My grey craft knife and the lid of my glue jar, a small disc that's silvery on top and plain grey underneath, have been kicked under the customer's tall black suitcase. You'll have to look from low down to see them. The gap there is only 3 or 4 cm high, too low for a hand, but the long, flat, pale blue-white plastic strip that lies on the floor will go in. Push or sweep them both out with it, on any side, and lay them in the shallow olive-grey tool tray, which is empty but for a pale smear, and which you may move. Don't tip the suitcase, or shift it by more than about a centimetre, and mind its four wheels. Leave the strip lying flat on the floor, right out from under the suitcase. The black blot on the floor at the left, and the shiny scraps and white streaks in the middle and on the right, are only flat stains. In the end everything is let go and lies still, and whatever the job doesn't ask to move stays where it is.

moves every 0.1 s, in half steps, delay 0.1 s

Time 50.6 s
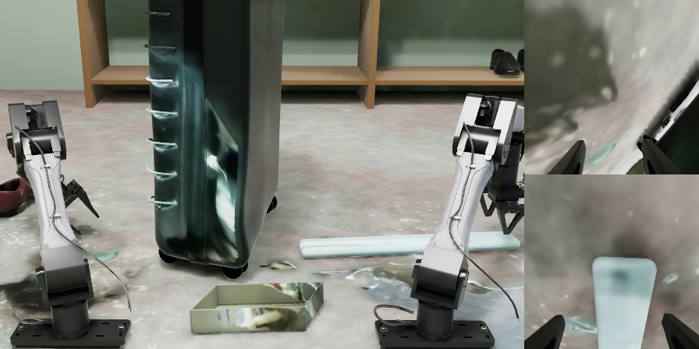C519 R637655605502600505510505401092 L398658615563577509569439539053

R495504482490504505500 L505498492493496490500
R495504486492502505500 L503498492494498494500
R495502490 L503496492
L504496494
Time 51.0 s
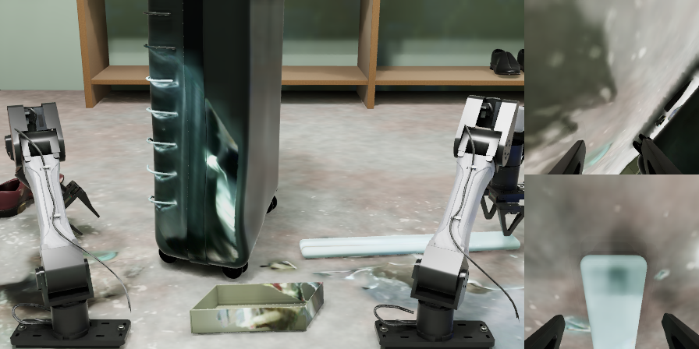C519 R637655603499600501509501400092 L399658615566574509565437542053

L502498496
hold
hold
hold
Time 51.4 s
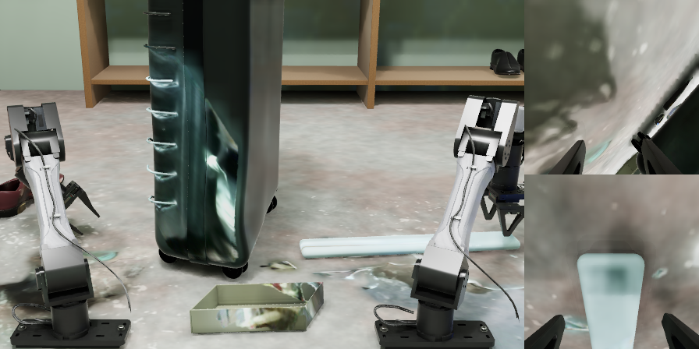C519 R637656603499600500509500400092 L399658614567574508565437543053

R502516502
R502530502
R502540502
R502548504
R504546506
R507542510
R507540510
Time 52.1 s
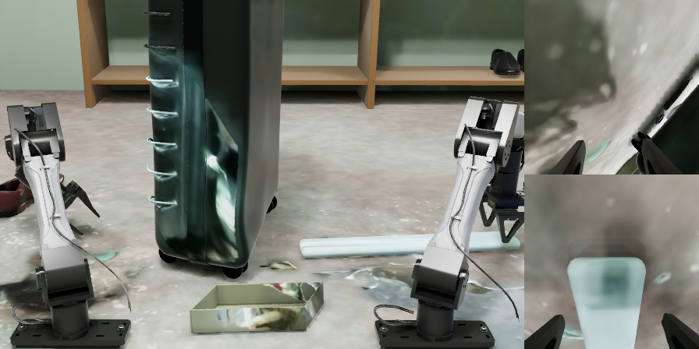C519 R636660602498600498508499400092 L399658614567574508565437543053

R507538510504498496500
R505538508
R504536506
R505530508
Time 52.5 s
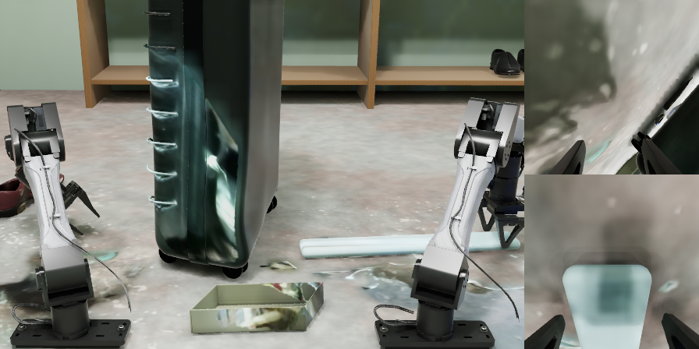C519 R636663602498600499508499400092 L399658614567574508565437543053

R505526508
R504522506504498498495
R504520504504498498495
R502520504502498498490
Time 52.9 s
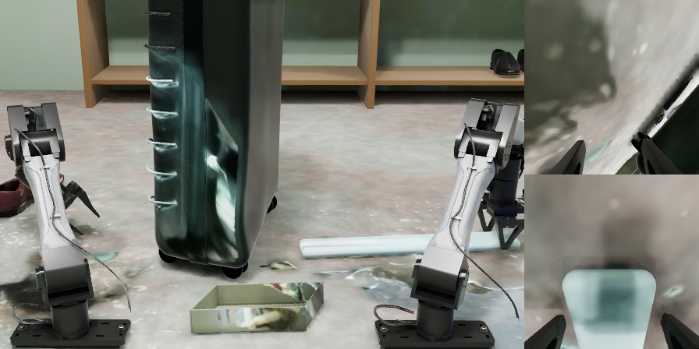C519 R636664602498600499508499400089 L399658614567574508565437543053

R502516506502498498490
R504512506504498498490
R502510504502498498490
R500506502500500500490
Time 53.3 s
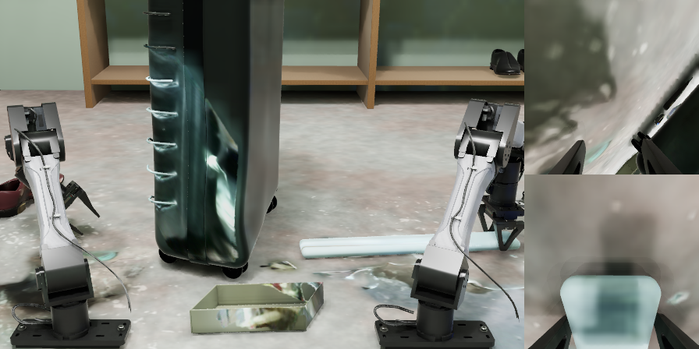C519 R637666603499600500508500400075 L399658614567574508565437543053

R502500502500500500490
R500498500500500500490
R500498500500500500495
R500500500500500500495
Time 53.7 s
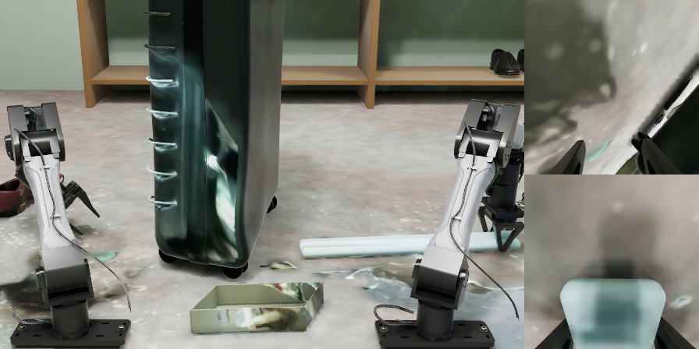C519 R637666603499600501508501400069 L399658614567574508565437543053

R500498500500500500495
R500498500500500500505
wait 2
R481492489500508500500
R464486476500518500500
R444486466500526500500
R429486455496534502500
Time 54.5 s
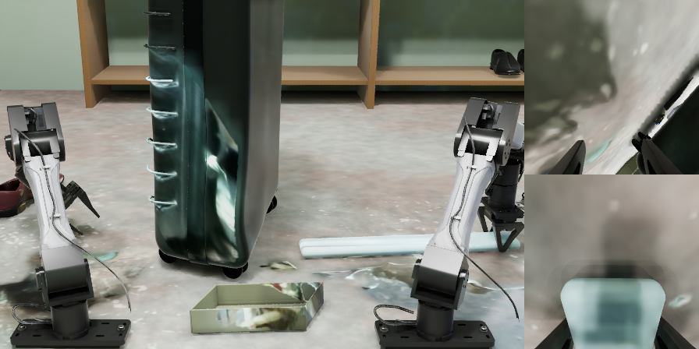C519 R636666602500600502506502400069 L399658614567574508565437543053

R415486460498536502500
R407486464498536504500
R402484471500534504500
R400484479502532504500
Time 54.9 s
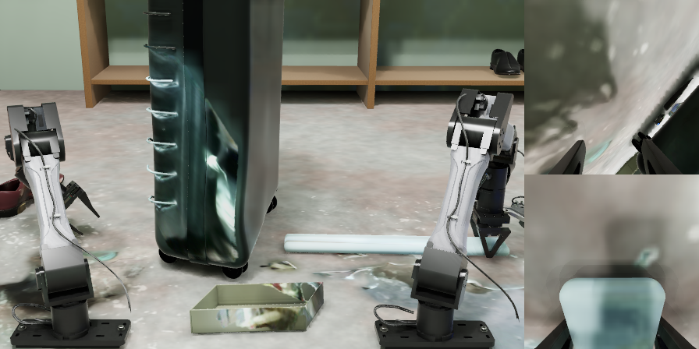C519 R627666595501600500492500400069 L399658614567574508565437543053

R423484487502526504500
R430482497504520506500
R434482502504516506500
R430482503506514506500
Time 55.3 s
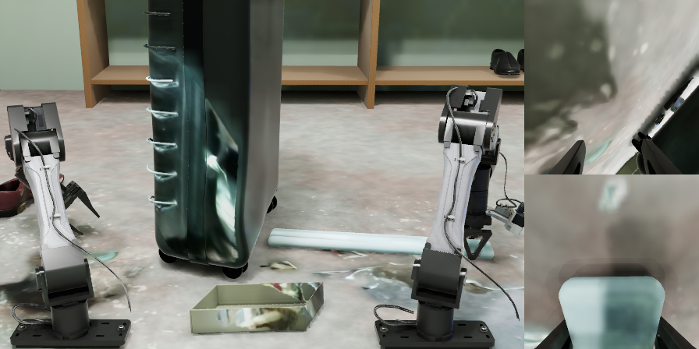C519 R618667593503600498483498401069 L399658614567574508565437543053

R438482504506510506500
R446482504506508506500
R450482503506506506500
R450482503507504508500
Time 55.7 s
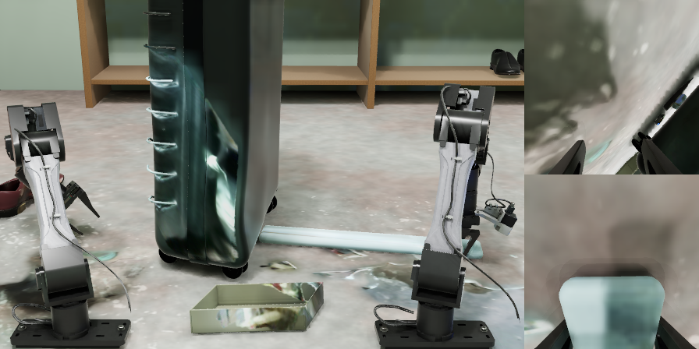C519 R612667593503600498480498402069 L399658614567574508565437543053

R450482505507504508500
R448482505507504508500
R448482505507504508500
R448482505507504508500
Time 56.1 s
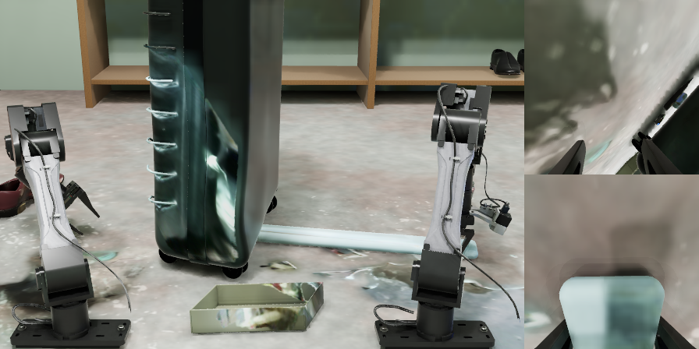C519 R610667593504600498479498402069 L399658614567574508565437543053

R454482505507502508500
R458482503507502510500
R464482502507502510500
R466482502507502510500
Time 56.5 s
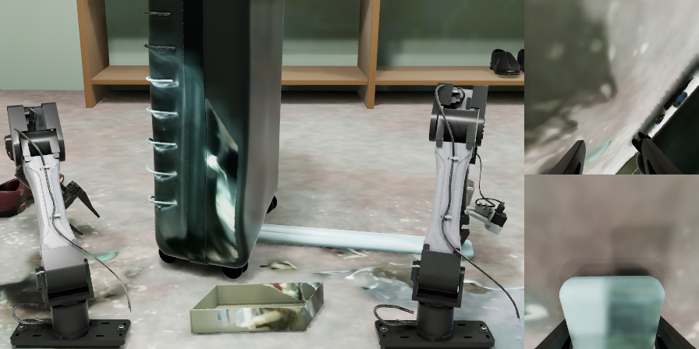C519 R608667594504600498479499402069 L399658614567574508565437543053

R466482502507502510500
R466482502507502510500
R470482502507502508500
R480482505504500506500
R494482506
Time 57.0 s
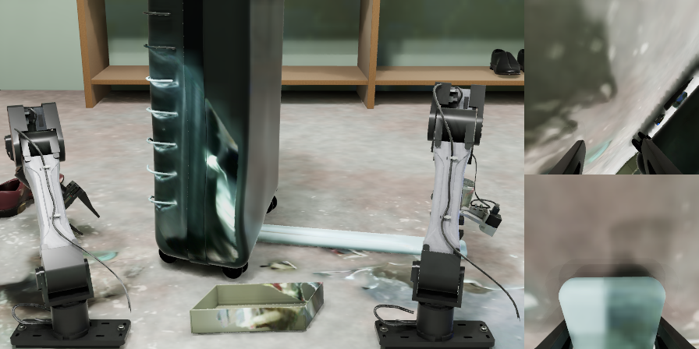C519 R604666593501600498478499402069 L399658614567574508565437543053

R502486504
R504488502
R506490502
R506492502
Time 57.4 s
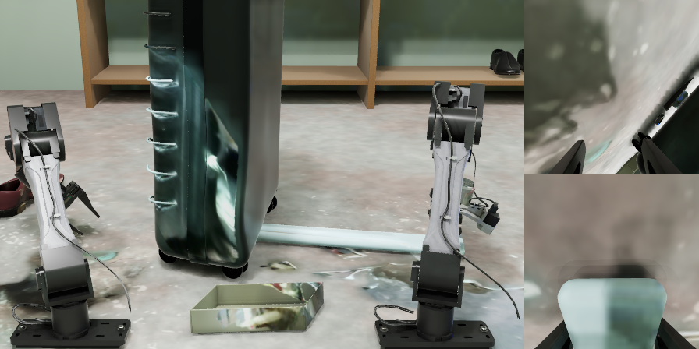C519 R603665594500600500478500402069 L399658614566574508565437543053

R506494500
R506496500
R506496502
R506496502
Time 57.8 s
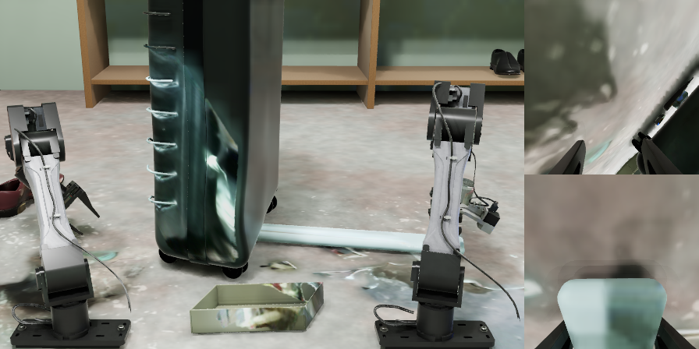C519 R603665594500600500478500402069 L399658614566574508565437543053

R504498502
R504502502
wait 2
R480502507
R459502515502502500500
R439502524
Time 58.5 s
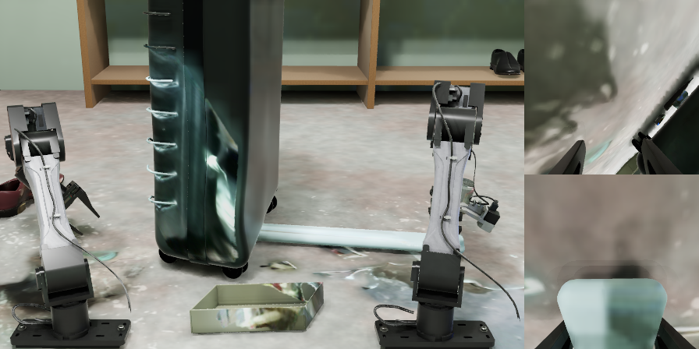C519 R602664594500600500478500402069 L399658614567574508565437543053

R426502529
R420502535502500500500
R418506538
R439512524
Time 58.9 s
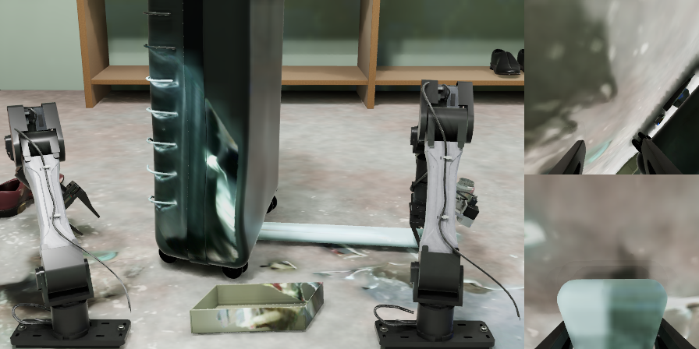C519 R591662599500600503480503402069 L399658614567574508565437543053

R437522520492502501500
R435532516488502501500
R441534514488502501500
R431534517490502503500
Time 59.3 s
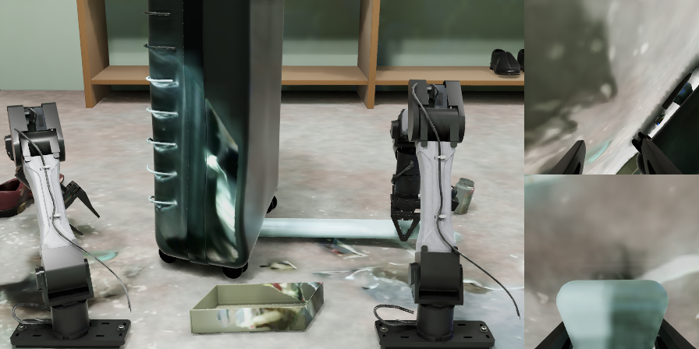C519 R581660605501600505482505402069 L399658614567574508565437543053

R427532517488502501500
R439532514490500501500
R425532521492500501500
R417530524492500503500
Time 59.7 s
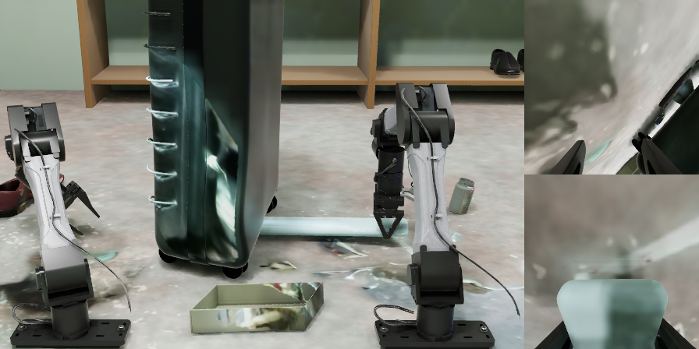C519 R573661608502600503483503401069 L399658614567574508565437543053

R426530525494498502500
R412530530496498504500
R404528531496498506500
R414528530498498506500
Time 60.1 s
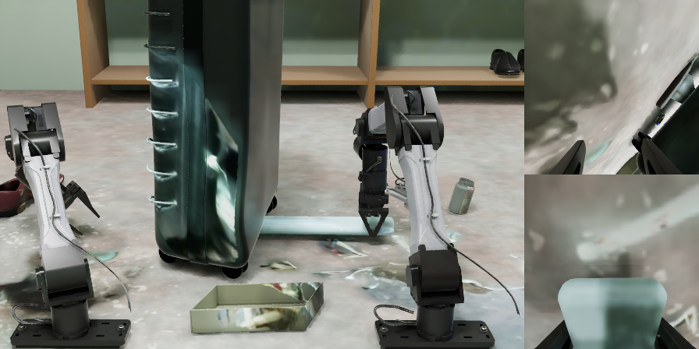C519 R565661612504600501485501401069 L399658614567574508565437543053

R404526532501498508500
R404526531499498510500
R404524532499498510500
R415524524501498512500
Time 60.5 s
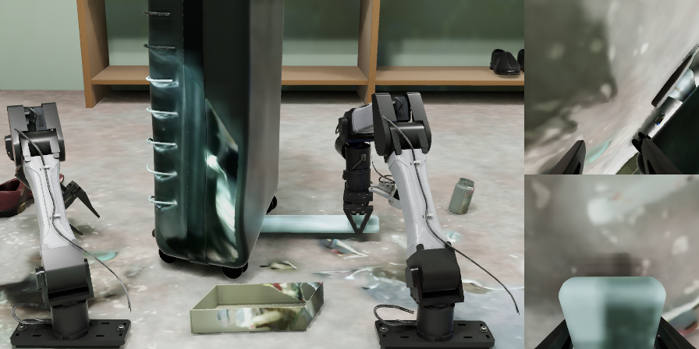C519 R557662616506600500487501401069 L399658614566574508565437543053

R421522517501500512500
R427522517501500512500
R421522521501498512500
R419522521503498514500
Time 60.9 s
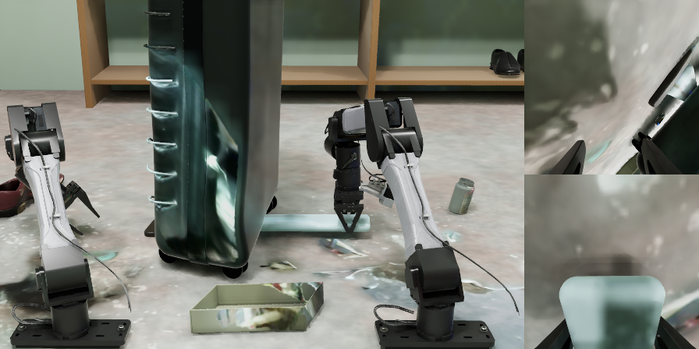C519 R553662619507600499488500401069 L399658614566574508565437543053

R423522517501500514500
R427522515501500516500
R425520515503500516500
R425520515503500516500
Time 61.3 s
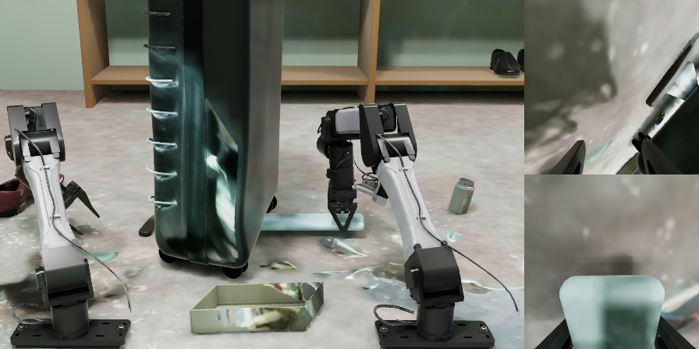C519 R550662620508600499489500401069 L399658614566574508565437543053

R427520515503500516500
R427520513503500516500
R431520511503500516500
R436520508503500516500
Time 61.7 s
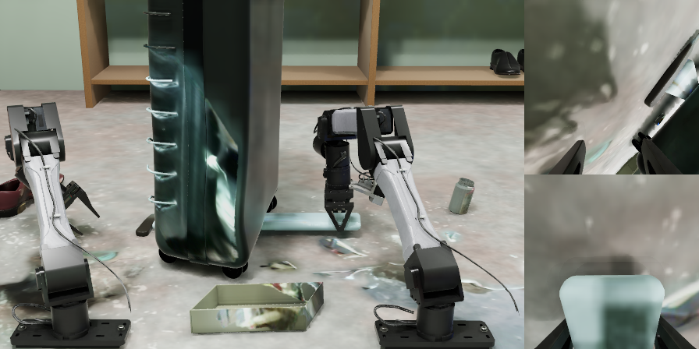C519 R548662621508600499489500401069 L399658614566574508565437543053

R436520508503500516500
R436520508503500516500
R436520508503500516500
R442520508503500516500
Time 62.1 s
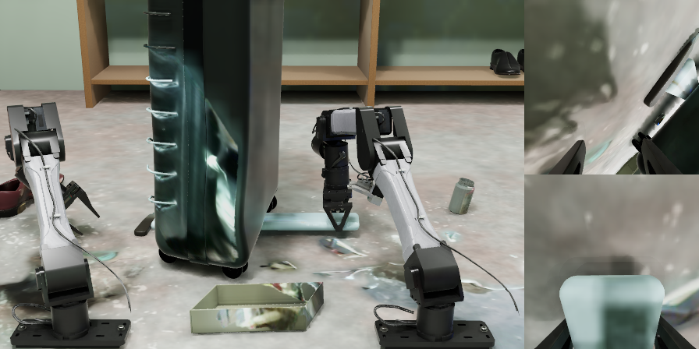C519 R546662621507600499489500401069 L399658614566574508565437543053

R464518508503500512500
R497514508
R520512507
R530512504
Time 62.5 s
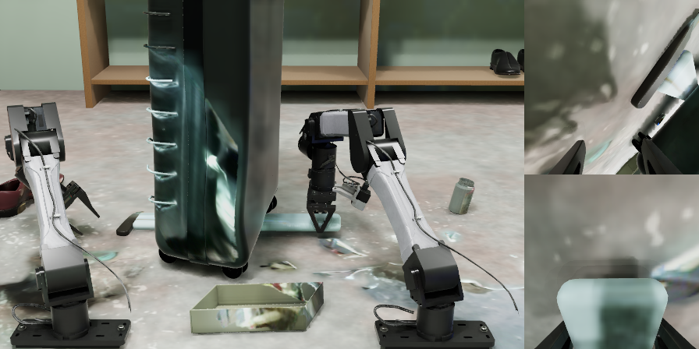C519 R536663622498600501490501401069 L399658614566574508565437543053

R526512502498502494500
R526512500498502494500
R526510498495502492500
R522506497495500492500
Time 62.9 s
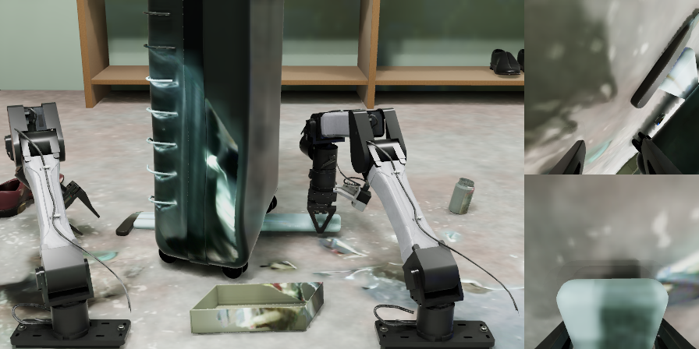C519 R537664623497600502489502401069 L399658614566574508565437543053

R516506493496500494500
R512500493498500494500
R512496495500500494500
R512496495500500494500
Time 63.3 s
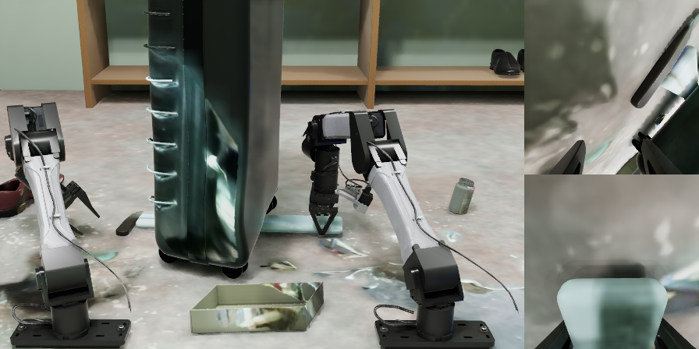C519 R537665623497600501489501401069 L399658614566574508565437543053

R512496493498500494500
R510496493498500494500
R510496493
R508496493
R506496494
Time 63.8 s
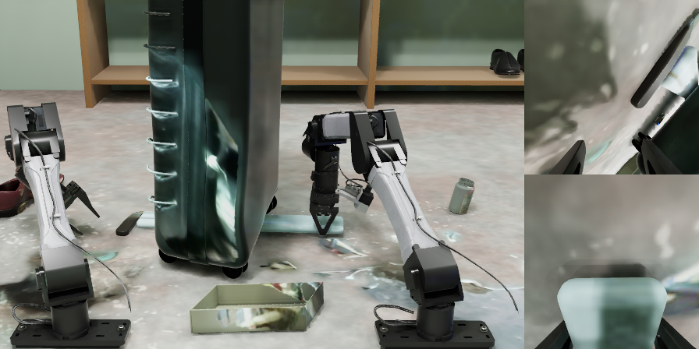C519 R538665623499600501489501401069 L399658614566574508565437543053

R504496494
R502496494
R498496496
R496498498
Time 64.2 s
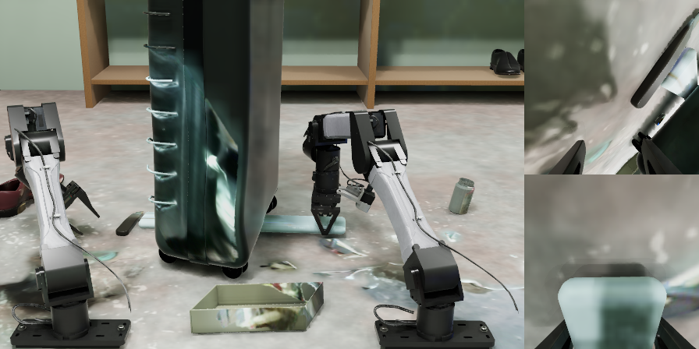C519 R539665622500600500488500401069 L399658614566574508565437543053

R496498500
R494498500
R494500500
R494502500
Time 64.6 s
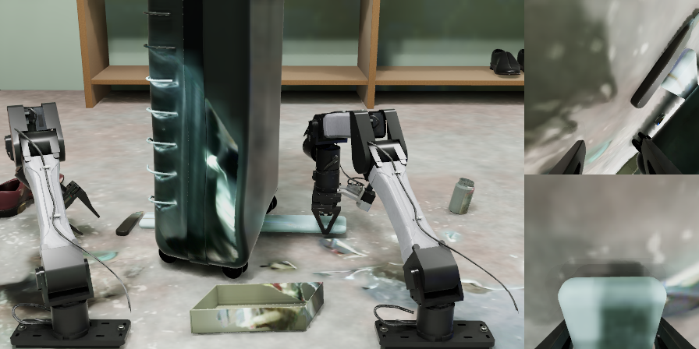C519 R540664622501600500488500401069 L399658614566574508565437543053

R494502500
R494502500
R521502491
R551502481
R576500471
R565484484506500502500
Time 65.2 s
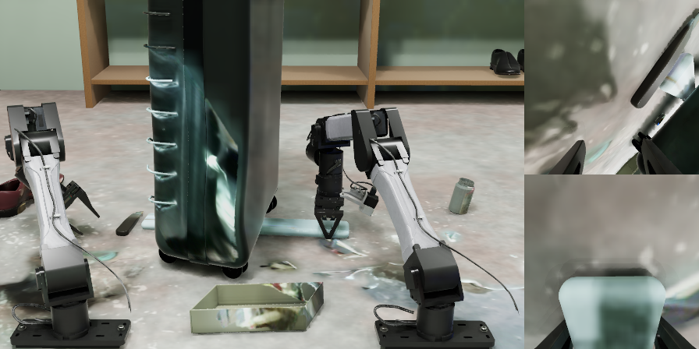C519 R543667619501600497488497401069 L399658614566574508565437543053

R567484487508500501500
R566486492512500501500
R575486485512500503500
R560486492512498501500
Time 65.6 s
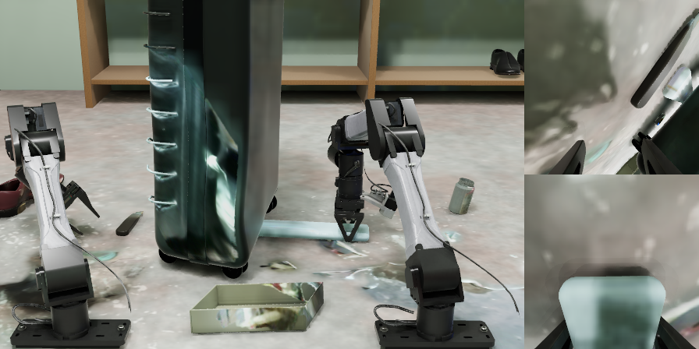C519 R554666614501600495486495401069 L399658614566574508565437543053

R562484496512498501500
R564486494512498501500
R577484485512498501500
R561484490512498501500
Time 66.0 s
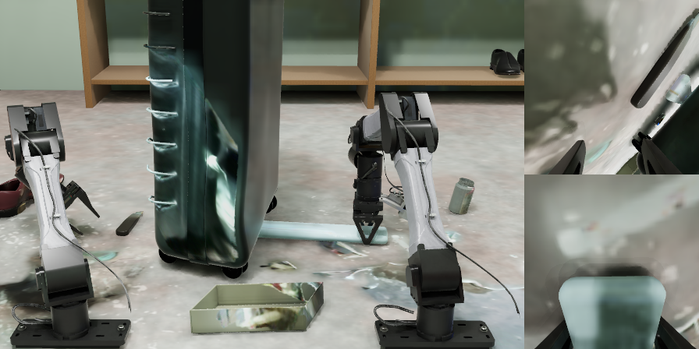C519 R564666611501600495485495401069 L399658614566574508565437543053

R564484492512498501500
R564484492514498501500
R575484483514498501500
R559484490512498501500
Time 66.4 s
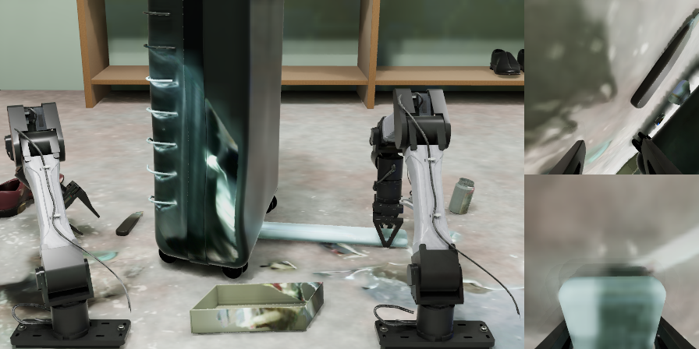C519 R575666607500600495484495401069 L399658614566574508565437543053

R561484490512498501500
R561484490514496501500
R571482481514498501500
R582482472512498499500
